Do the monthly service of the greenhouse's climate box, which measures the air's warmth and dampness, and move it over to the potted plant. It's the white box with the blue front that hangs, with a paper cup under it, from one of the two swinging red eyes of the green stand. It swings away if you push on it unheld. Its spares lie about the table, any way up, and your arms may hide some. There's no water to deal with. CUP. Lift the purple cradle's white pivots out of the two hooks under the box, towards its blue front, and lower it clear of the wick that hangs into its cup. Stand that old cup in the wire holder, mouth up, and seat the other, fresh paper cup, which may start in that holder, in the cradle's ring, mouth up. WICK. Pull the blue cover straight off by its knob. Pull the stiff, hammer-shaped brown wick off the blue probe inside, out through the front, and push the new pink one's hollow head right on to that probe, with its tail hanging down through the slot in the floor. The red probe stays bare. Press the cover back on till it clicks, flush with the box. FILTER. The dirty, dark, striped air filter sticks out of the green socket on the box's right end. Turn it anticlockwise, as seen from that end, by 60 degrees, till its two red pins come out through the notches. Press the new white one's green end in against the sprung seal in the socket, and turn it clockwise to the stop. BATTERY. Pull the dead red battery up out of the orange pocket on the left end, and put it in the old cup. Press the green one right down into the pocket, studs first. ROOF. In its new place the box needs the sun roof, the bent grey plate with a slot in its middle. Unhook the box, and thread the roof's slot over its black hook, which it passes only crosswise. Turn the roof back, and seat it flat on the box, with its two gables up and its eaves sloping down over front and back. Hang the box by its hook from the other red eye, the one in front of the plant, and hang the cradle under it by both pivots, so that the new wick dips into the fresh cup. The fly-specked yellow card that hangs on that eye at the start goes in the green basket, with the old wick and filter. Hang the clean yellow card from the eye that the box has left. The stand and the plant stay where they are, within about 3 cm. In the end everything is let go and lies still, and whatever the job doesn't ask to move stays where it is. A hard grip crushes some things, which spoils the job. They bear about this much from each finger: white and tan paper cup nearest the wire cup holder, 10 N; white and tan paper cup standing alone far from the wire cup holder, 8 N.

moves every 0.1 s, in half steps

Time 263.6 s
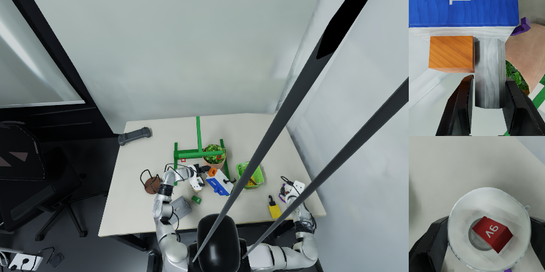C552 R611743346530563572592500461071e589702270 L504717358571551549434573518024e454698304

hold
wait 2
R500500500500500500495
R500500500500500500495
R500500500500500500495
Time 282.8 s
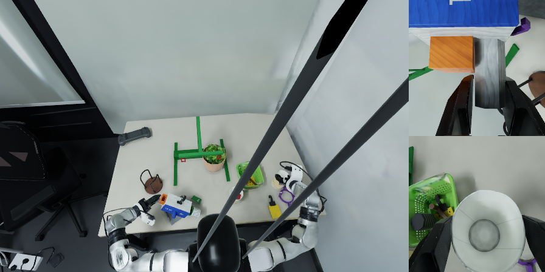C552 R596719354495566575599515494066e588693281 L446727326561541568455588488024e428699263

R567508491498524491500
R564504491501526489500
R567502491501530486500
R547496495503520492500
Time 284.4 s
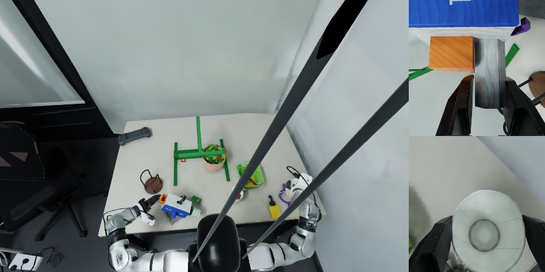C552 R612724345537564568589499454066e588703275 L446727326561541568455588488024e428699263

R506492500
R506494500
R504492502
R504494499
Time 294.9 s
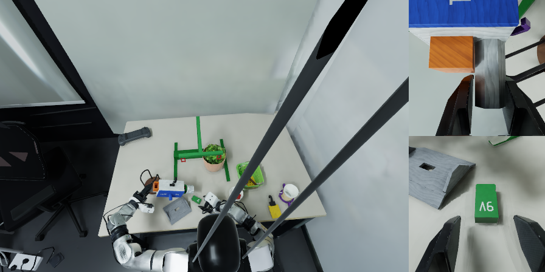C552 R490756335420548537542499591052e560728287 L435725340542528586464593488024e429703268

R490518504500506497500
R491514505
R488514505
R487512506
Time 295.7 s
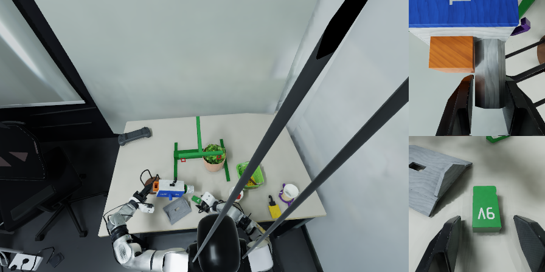C552 R487759337422548539544498590052e556729288 L435725340542528586464593488024e429703268

R503506497499500496460
R503506497499500496460
R502506496497500497462
R500506494499500499475
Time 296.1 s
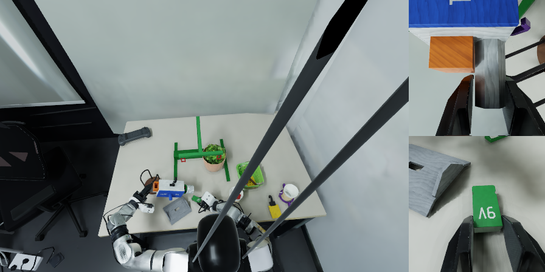C552 R487759337423549540545497589026e556729288 L435725340542528586464593488024e429703268

R502506496499500499475
R502506496499500499475
R502506496
R502506496
R500504497
R500504497
R501504499
R501504499
R501504499
R501504499
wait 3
L517490501505498512490
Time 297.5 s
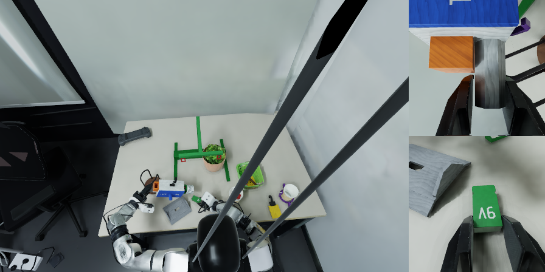C552 R487759337423549540545497589026e556729288 L435725340541529587463592487024e429703267

L534482499511498525490
L554464503521500532490
L558446510527500535490
L555446510527498535490
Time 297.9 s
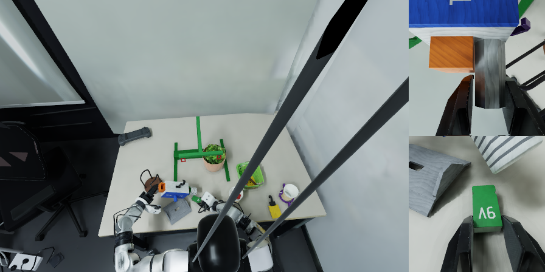C552 R487759337423549540545497589026e556729288 L443724340535530589447584493024e429704260

L552450507524498538490
L548456505523498541490
L548460502523498541490
L547466501522496539490
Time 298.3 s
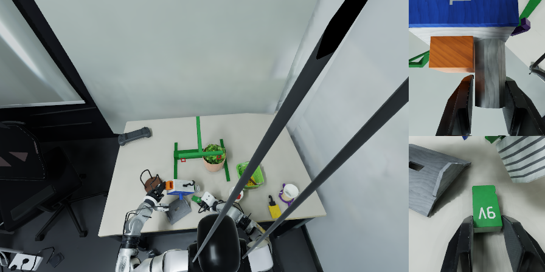C552 R487759337423549540545497589026e556729288 L452718341529526592429571503024e430706257

L547468501521496541490
R503472497500498500490 L544470501518496538490
R506442497501498499490 L541474501517496533490
R503430497 L533480500513496526490
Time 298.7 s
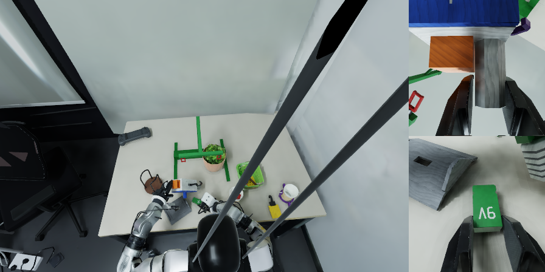C552 R488757335424553537543499590026e558728289 L459714341524522595416554508024e430707258

R513410502514496501490 L530480500513496526490
R524406494519490497490 L531480499514496528490
R529414493522488494490 L530480500514496528490
R519414497521486497490 L534478499517496531490
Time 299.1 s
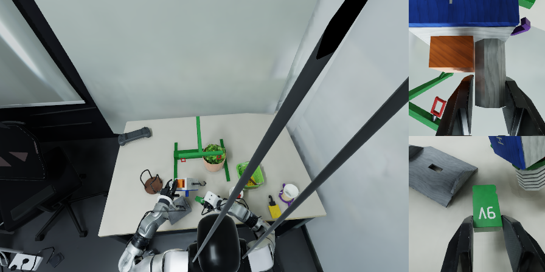C552 R493747333425555536537491592026e562724292 L464712341520519596409540511024e430708261

R511414503521484497490 L540476499517496533490
R506410513521484497490 L528484499511496525490
R502412517520484498490 L511496498506498513490
R499416520519486497490 L499504499501496504490
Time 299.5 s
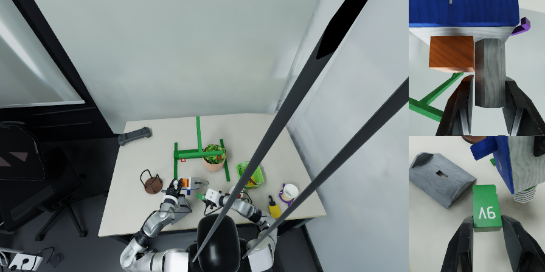C552 R494735333424557533527481595026e564717297 L468710342517516597405528512024e430708265

R499416520520486495490
R496416517522484494490
R496416514522484494490
R492418512523484493490
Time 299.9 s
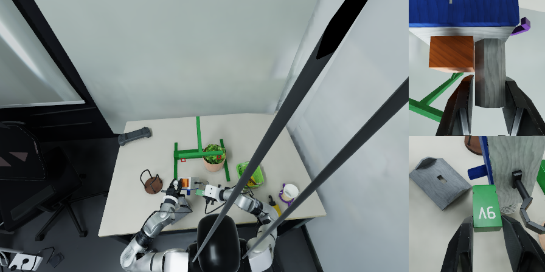C552 R494724334425560530515471595026e564708304 L468710342516515597405527512024e431708265

R489420512522484491490
R482428516520484493490
R481440517516488494490
R481448520514492495490
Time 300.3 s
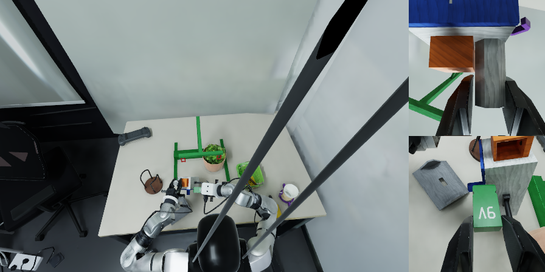C552 R492716335427563527502463593026e561699309 L468709342516515598404527511024e431708265

R485458519513496499490
R485462516511496501490
R484460515511496503490
R482456516514494504490
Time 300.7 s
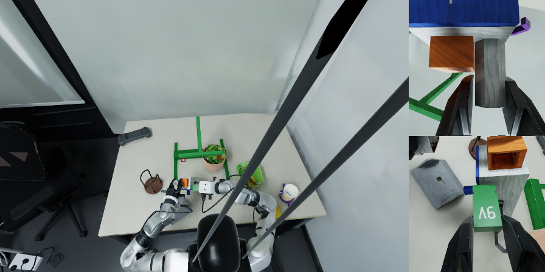C552 R490713336429566526498461592026e559695310 L468709342516515598404527511024e431708265

R484458515512494505490
R484458515512496505490
R484456515512496505490
R484458515511496503490
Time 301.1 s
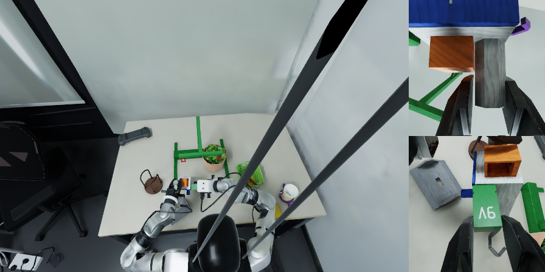C552 R489711337430567525495460591026e558692311 L468709342516515598404527511024e431708265

R487462512511496506490
R488466511511498506490
R488466511511498509490
R490466509511498509490
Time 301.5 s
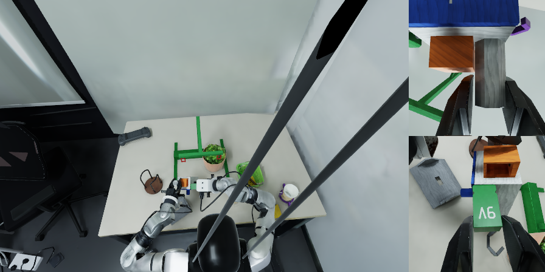C552 R489711337431568525493460591026e557691312 L468709342515515598404527511024e431708265

R490466509511498509490
R490466509511500509490
R490470509510500508490
R491476505507500507490
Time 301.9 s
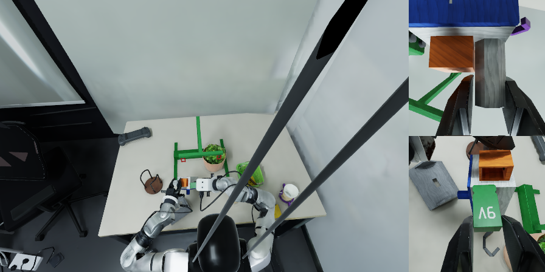C552 R488709338430566527494457590026e557690312 L468709342515515598404527511024e431708265

R493480504505498506490
R496488501
hold
L496502501
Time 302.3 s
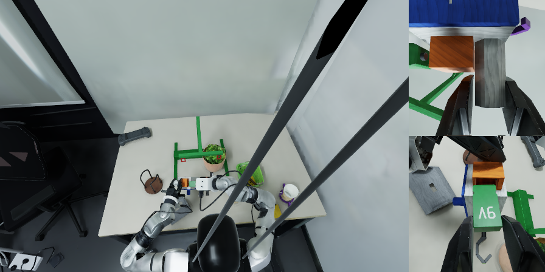C552 R487706338428564528494455589026e557690312 L468709342516515598405527512024e431708265

hold
hold
hold
hold
R501500501501508499490
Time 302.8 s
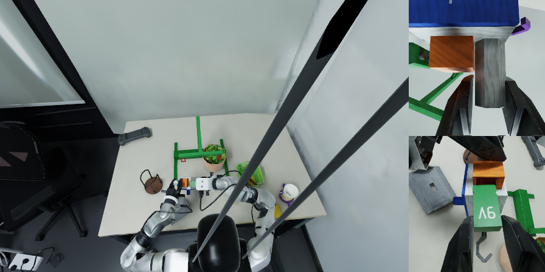C552 R487706338428564528495455589026e557690312 L468709342516515598405527512024e431708265

R501500501503516497490
R500500500503512497490
hold
hold
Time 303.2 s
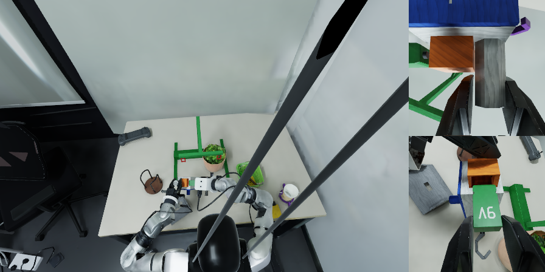C552 R487706339431564533500454589026e555690312 L468709342516515598405528511024e431708265

hold
hold
hold
hold
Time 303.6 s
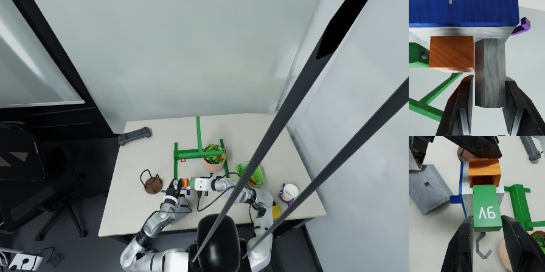C552 R487706339431564533500454589026e555690312 L468709342516515598404527511024e431708265

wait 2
R497500500
R494502497
R494502497
R496502496
R492502500
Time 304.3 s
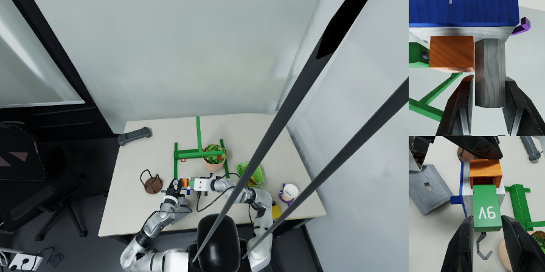C552 R487707338431565533500454589026e554690313 L468709342516515598404527511024e431708265

R486504499
R486504502
R487506504
R486504505
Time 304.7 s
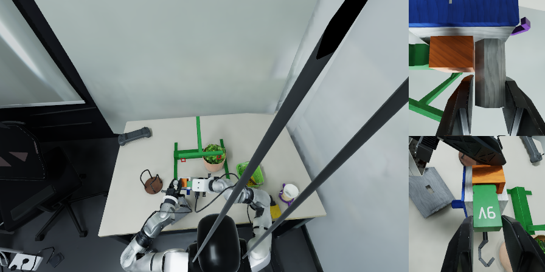C552 R485707338431564533499454589026e553690313 L468709342516515598404527511024e431708265

R487504504
R486504505
R483504505e493492501 L506496497
R484504503e496490501 L507496499
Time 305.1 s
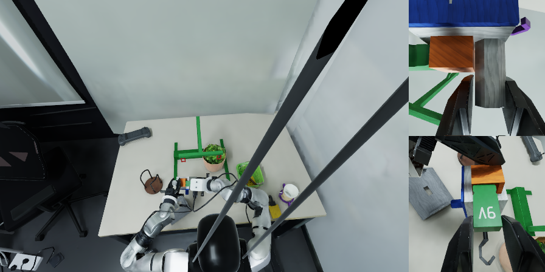C552 R483707339432565534500454589026e551690313 L467710342514515598404527510024e431708265

R482506500 L511496498501506499490
R483506499
R484506501
R484504501
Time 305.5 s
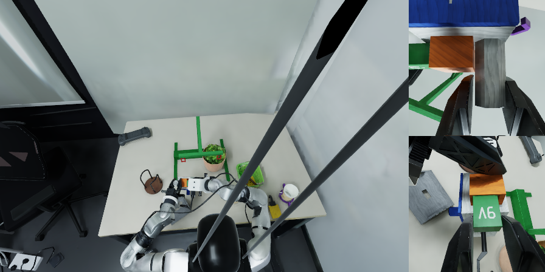C552 R481708339431565534500454589026e549689314 L468710342516515598404527512024e431708265

R482504500
R483504499
R483506499
R482506500
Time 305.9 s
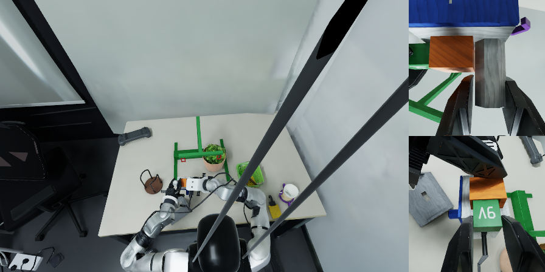C552 R479709340432565534500454589026e548689314 L467710342515515598404527510024e431708265

R483504499
R487502501 L506496497
R492502500 L509496498
R492502500 L509496498
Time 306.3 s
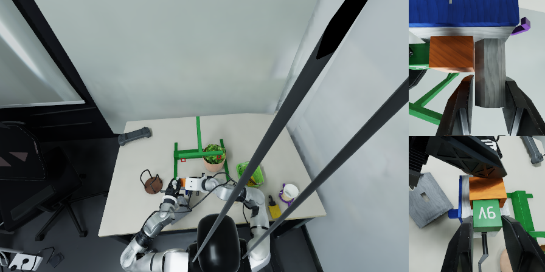C552 R478709340432565534500454589026e547689314 L466710342513516598404527509024e431708265

R493502498 L509496498
R493500498 L509496498
R493500498 L509494498
R493502498 L509496498
R493502498 L509496498
R499500499501500501490 L509496498
R504498496501502499490 L509494498
R507496493501504499490 L509496498
R510496493500504497490 L509496498
R506496495 L504496499
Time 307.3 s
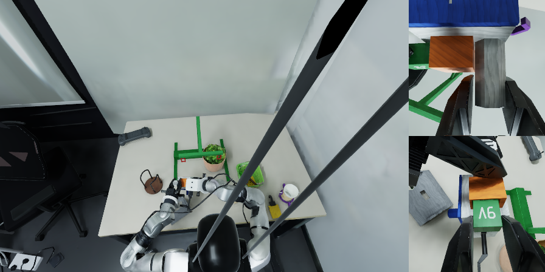C552 R479708339434566536502453588026e547689314 L468710342516515598404527511024e431708265

R502498496
hold
R500500497499500501514
R499500499499500501513
